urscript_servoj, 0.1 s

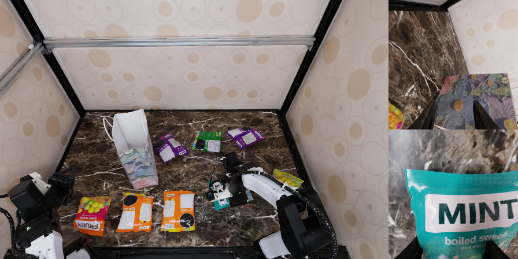R joints 21 83 44 -45 1 -83, 228 -219 29, 10 3 -99, 96 24 11, 70. L joints 37 32 30 -28 31 -53, 237 370 204, 91 2 -41, 39 -34 85, 45. Camera -129 -57 884, 64 -1 -77, -1 -100 0
servoj([0.3679, 1.4527, 0.7760, -0.7872, 0.0194, -1.4471]) # right
rq_move(65) # right
servoj([0.6452, 0.5531, 0.5265, -0.4869, 0.5426, -0.9260]) # left
rq_move(134) # left

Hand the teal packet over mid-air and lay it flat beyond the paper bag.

rq_move(76) # right
servoj([0.6324, 0.5457, 0.5245, -0.4916, 0.5440, -0.9290]) # left
